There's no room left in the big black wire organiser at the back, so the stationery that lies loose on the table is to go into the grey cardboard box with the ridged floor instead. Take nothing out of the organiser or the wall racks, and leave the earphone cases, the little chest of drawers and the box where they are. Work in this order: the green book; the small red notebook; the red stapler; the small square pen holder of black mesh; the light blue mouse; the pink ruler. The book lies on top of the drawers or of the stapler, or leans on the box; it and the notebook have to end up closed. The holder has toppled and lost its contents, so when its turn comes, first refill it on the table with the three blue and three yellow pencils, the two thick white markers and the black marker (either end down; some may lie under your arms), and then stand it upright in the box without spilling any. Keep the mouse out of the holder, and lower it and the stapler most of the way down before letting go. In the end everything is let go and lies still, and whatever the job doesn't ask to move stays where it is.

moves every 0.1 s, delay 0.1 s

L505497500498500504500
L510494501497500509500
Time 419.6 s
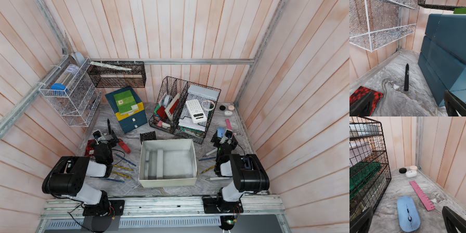C550 R578691377532511594594506467097 L393691371458511590590491543097

L520489501494501518500
L525483502491501525500
L527478502490499530460
L526475502489498533460
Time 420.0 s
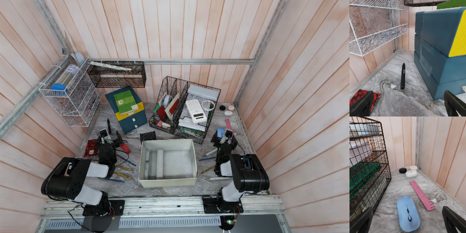C550 R578691377532511594594506467097 L402688372461509592592510538080

L525478501487496534469
L524480500486496535490
L524480499486495535495
L523480499486495536500
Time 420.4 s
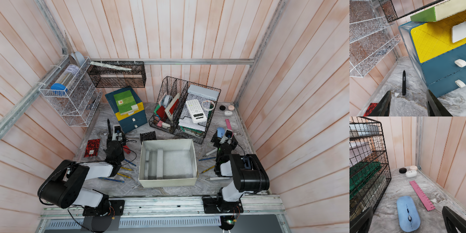C550 R578691377532511594594506467097 L413681373461507592584543533049

L524479499486495536500
L524478499486495535500
L525478500486495535500
L525479500485495535500
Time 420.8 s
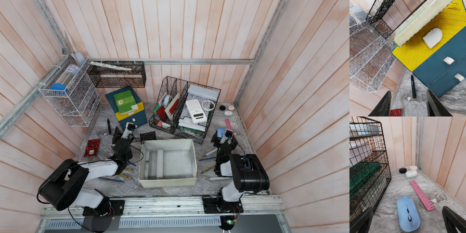C550 R578691377532511594594506467097 L423674373459504591565571526049

L525481501484495536500
L525484503484495536500
L525486506483495536500
L524487509483495536500
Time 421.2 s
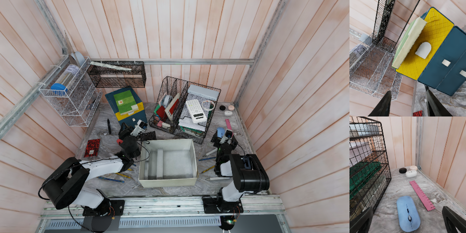C550 R578691377532511594594506467097 L432668374457501590542589518049

L519487515485495533500
L514488520486496530500
L505492523489497524500
L500493524492498517500
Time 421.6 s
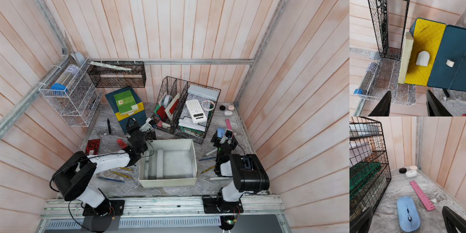C550 R578691377532511594594506467097 L439664380455500589511599505049

L496496517495498511500
L498498511497499506500
L502499506498501504500
L503498505
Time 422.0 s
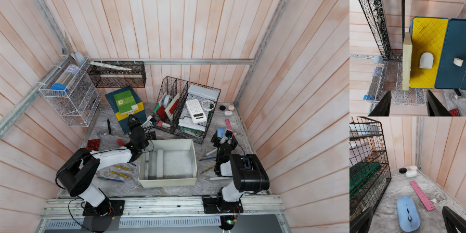C550 R578691377532511594594506467097 L438663383452500588502600501049

L503499505
L503498505
L502499505
L501499504
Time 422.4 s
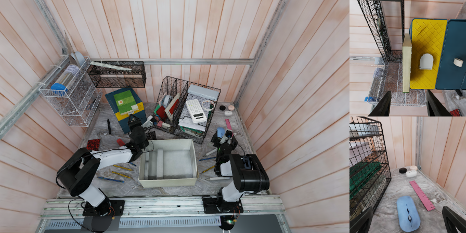C550 R578691377532511594594506467097 L438663384453500588501600501049

hold
hold
hold
hold
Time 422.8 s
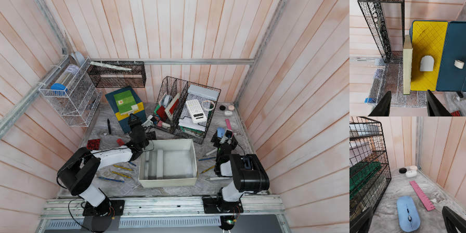C550 R578691377532511594594506467097 L439663384453500588501600501049

L495499508
L491497516
L488497521
L490498520
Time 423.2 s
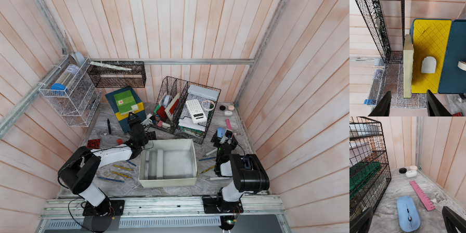C550 R578691377532511594594506467097 L435662388452500588501600501049

L494500516
L498501511
L499500509
L499500508
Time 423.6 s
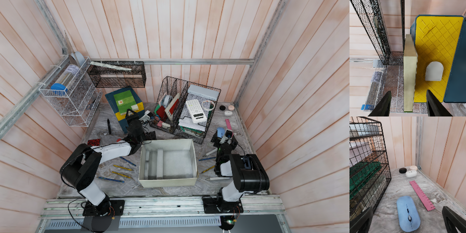C550 R578691377532511594594506467097 L433662393452500588500600500049

L498499508
L497500508
L497500508
L497500508
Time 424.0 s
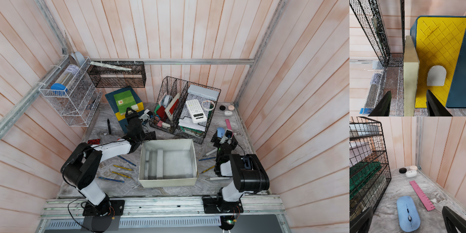C550 R578691377532511594594506467097 L432662395453500588500600500049

L499500506
L500500503
hold
hold
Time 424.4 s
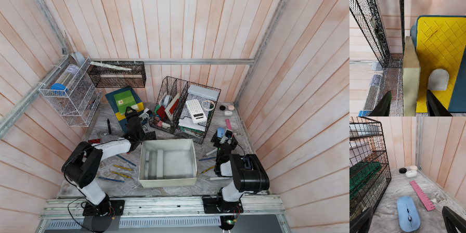C550 R578691377532511594594506467097 L431662397453500588500600500049

hold
L500500500501500500460
L500500500500500500460
L500500500500500500471
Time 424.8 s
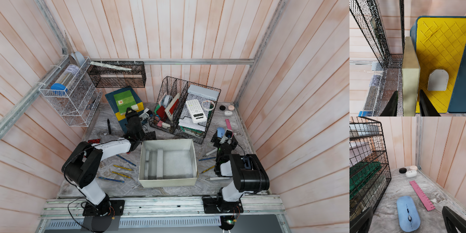C550 R578691377532511594594506467097 L431662397453500588500600500016

L500499500500500500485
L500499500500500500485
L500500500500500500485
L501497489
L501495479
L505488467500501499490
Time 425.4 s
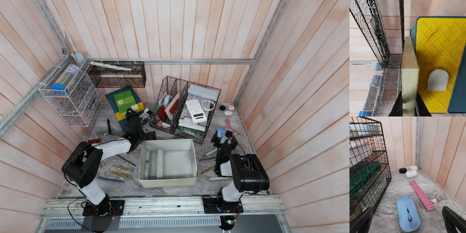C550 R578691377532511594594506467097 L431662396453500588500600500016

L507482456499502499490
L515472448499505498490
L518464442499506496490
L523460436499508493490
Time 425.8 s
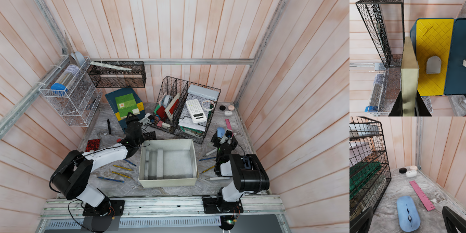C550 R578691377532511594594506467097 L438657383461503592499600496016

L525462432497510492490
L528472430493511492490
L529478431490512492490
L529483430487512491490
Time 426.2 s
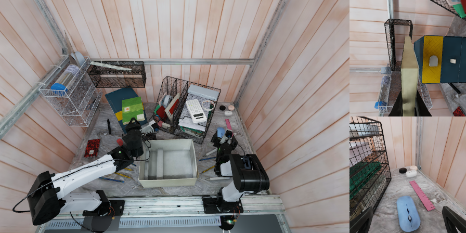C550 R578691377532511594594506467097 L452645362479510597507599491016

L527490428486512491490
L523499426484511492490
L518506426483510493490
L516512429482507495490
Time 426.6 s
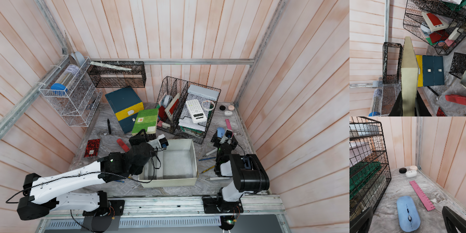C550 R578691377532511594594506467097 L469640339504528596516595472016

L515516430481506496490
L514524433479502496490
L512529436478499496490
L505542458480491499490
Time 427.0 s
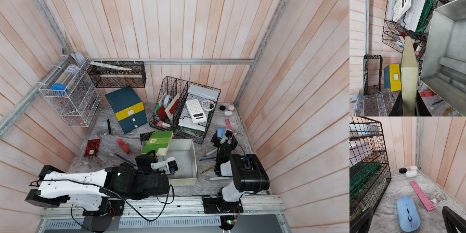C550 R578691377532511594594506467097 L482647316517549585517584448016

L499552478482486501490
L490548501489485503490
L486540512495487504490
L485530518499490504490
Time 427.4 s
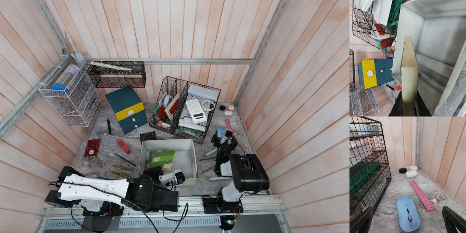C550 R578691377532511594594506467097 L483663310506565576523573436016

L489523517502493503490
L491520516503496503490
L491519516504497503490
L490517516504498503490
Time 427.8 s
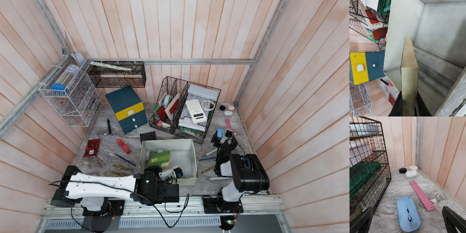C550 R578691377532511594594506467097 L481672315500567574527572436016

L489514516504498503490
L491506512505500503490
L493499508505501502490
L494494505505501502490
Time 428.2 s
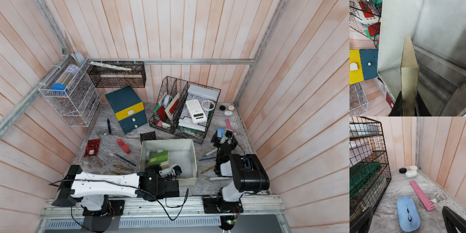C550 R578691377532511594594506467097 L480678318497567574528572436016

L493493504505501502490
L491493504505501503490
L491493504505501503490
L491492504505501503490
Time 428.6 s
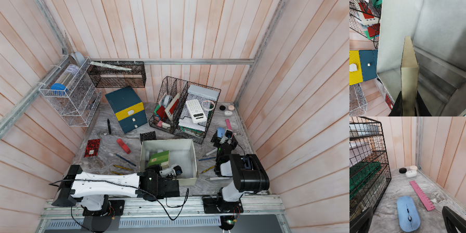C550 R578691377532511594594506467097 L480678318498567574527572436016

L493491504505501502490
L494492504504500502490
L496495503503500502490
L497498502
